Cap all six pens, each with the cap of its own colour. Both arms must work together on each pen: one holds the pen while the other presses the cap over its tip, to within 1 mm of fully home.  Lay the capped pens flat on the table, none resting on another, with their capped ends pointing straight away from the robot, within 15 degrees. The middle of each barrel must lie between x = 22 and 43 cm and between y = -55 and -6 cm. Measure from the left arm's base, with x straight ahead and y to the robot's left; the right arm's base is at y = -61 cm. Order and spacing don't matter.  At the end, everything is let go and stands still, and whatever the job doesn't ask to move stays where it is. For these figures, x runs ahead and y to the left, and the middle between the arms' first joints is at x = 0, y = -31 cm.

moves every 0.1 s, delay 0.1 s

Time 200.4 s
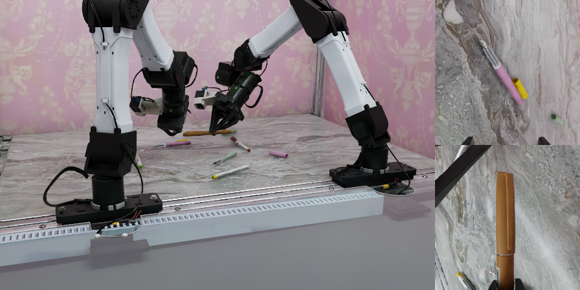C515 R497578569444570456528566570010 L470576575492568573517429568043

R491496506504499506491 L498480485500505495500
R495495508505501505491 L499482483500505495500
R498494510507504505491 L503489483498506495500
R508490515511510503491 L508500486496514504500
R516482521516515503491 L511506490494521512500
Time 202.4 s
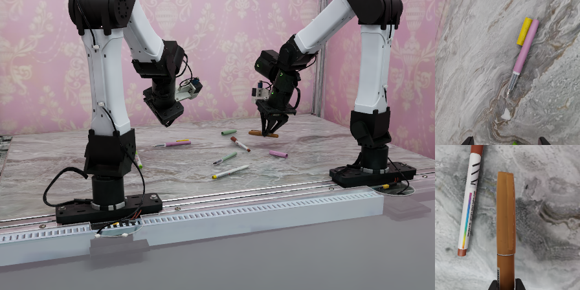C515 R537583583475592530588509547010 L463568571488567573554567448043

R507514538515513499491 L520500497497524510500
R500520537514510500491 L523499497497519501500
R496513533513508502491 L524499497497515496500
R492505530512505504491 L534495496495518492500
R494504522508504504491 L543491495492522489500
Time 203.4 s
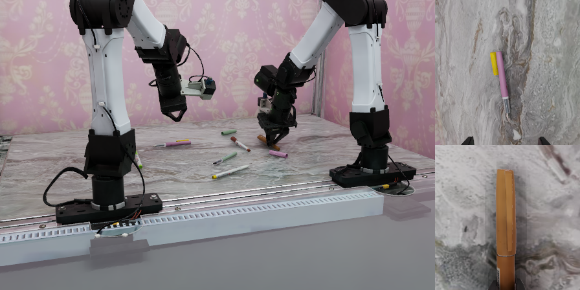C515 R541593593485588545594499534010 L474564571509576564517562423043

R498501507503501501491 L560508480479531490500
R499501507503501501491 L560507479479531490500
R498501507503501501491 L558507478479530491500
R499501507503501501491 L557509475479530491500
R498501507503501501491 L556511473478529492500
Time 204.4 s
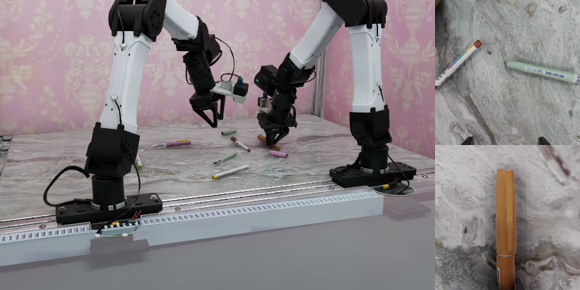C515 R541593593485588545594499534010 L502570569531594517465528411043

R499501506502501501491 L531507471483514494500
R499501506502501501491 L527507473486510493500
R499501506502501501491 L524507476487508493500
R499501506502501501491 L525508479488507492500
R499501506502501501491 L527509481489506492500
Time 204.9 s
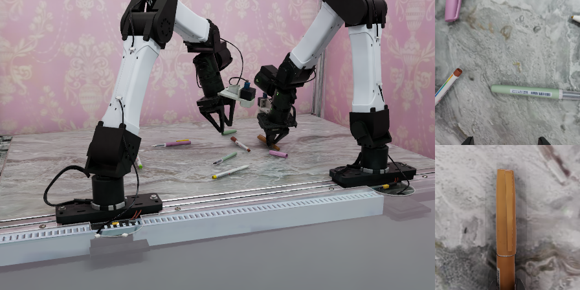C515 R541593593485588545594499534010 L507573566528596505453518414043

R498501506502501501491 L526509480489506492500
R499501506502501501491 L525505481490505492500
R499501506 L524505483490504491500
R499501506 L523506483491503491500
R499501506 L523506483491503491500
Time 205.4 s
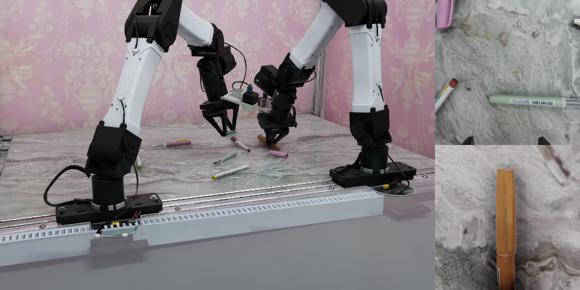C515 R541593593484588545594499534010 L508576566528596503450517415043

R499501506 L522505482491503491500
R499501506 L521505482490503491500
R499501506 L521505482490502491500
R499501505 L521504482490502491500
R499501505 L521504482490502491500
R499501505 L521504482491503491500
R499501505 L521504482491502491500
R499501505 L521504482491502491500
R499501505 L521504482490502491500
R499501505 L520504481490502492500
R499501505 L520504481490503492500
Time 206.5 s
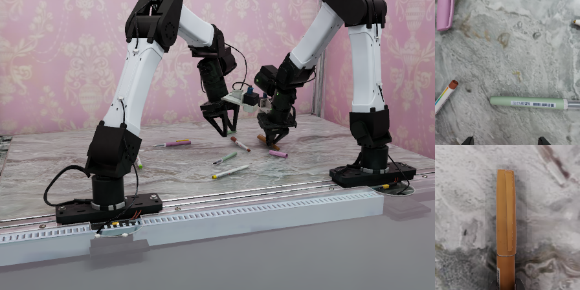C515 R541593594484588545594499534010 L509576566528596503450517415043

R499501505 L520504481490502492500
R499501505 L520504481490502491500
R499501505 L520504481490502491500
R499501505 L520504481490502492500
R499501505 L520504481490502492500
R499501505 L520504481490502492500
R499501505 L520504481490502492500
R499501504 L520504481490502492500
R499501504 L519503483491502492500
R499501505 L515500487493501492500
R499501504 L510497491495500493500
R499501504 L507497494496500494500
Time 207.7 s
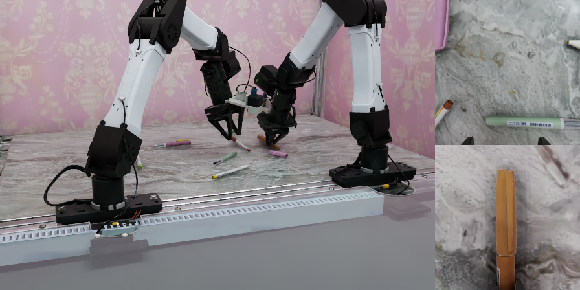C515 R541593594484588546594499534010 L512578563531595498448515416043

R499501504 L506497494496500495500
R499501504 L506497494496500495500
R499501504 L506497495496500495500
R499501504502501501519 L506497495496500495500
R499501504502501501519 L505497495497500496500
R499501504502501501515 L505497496497500496500
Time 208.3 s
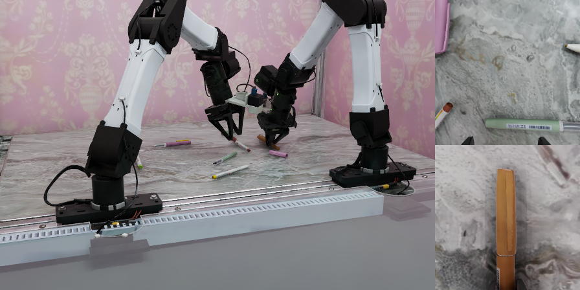C515 R541593594485588546594499534020 L513578562532595497448514415043

R498501503 L505497496497500496500
R497501502 L505497496497500496500
R498501502 L505497496497500496500
R499493499 L505497496497500496500
R500486497 L505497497497500496500
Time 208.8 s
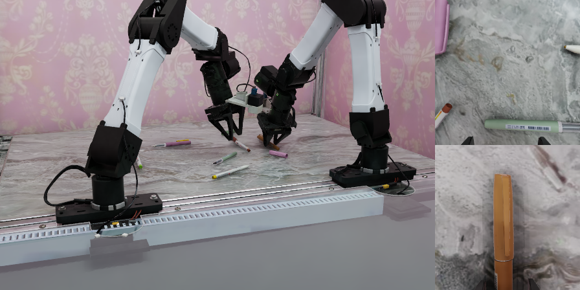C515 R541593595485587547594499533027 L513578562532595496448514415043

R501471494 L504498498498500497500
R503457491 L503498499
R500458495 L502498500
R494452502504497503500 L501498500
R491451505505494503500
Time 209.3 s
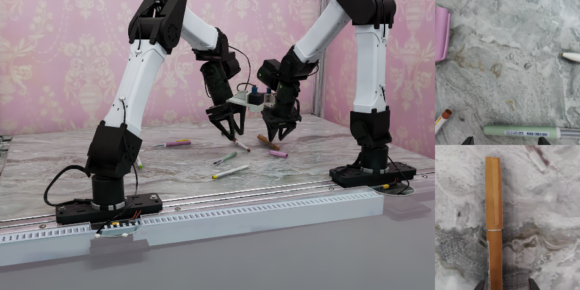C515 R544587591487589544594498533027 L514578561534594494449513415043

R489448509505486501500
R487443513506479501500
R485443515507474500500
R487445515507471499500
R487447513507469499500
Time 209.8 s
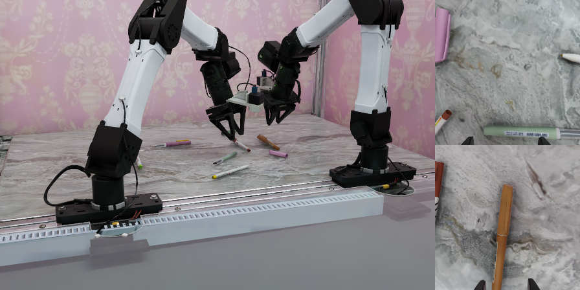C515 R542575594483589542588495548027 L514578561534594494449513415043

R487446512508468499500
R487447512508468499500
R486449511508467499500
R486451511508467500500
R487455510508467500500
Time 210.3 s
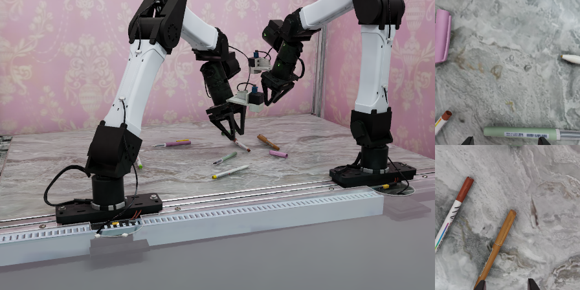C515 R540561599473588538567489573027 L514578561535594494449513415043

R487460509508467499500
R487460508508467500500
R486460508508467501500
R487460508508467501500
R487461507509467502500 L506496503
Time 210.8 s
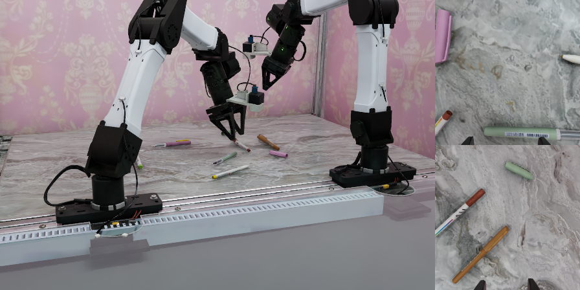C515 R537550604463588531538483591027 L514578561535594494449513415043

R487462506509467502500 L511493504
R488464504508468503500 L524490509
R489465503508470503500 L533493508
R490470500507474503500 L533497505
R490472499506476504500 L531503502496500502500
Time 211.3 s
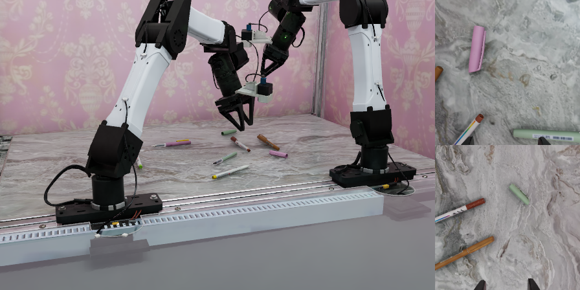C515 R535542609455586523506477597027 L522572566537593497449518416043

R491474498506478504500 L525506501496499503500
R491474500505480505500 L522507503497498503500
R492476498505483505500 L519508501497499503500
R492476498505483505500 L514511500497499503500
R493477498505484505500 L510513499498499504500
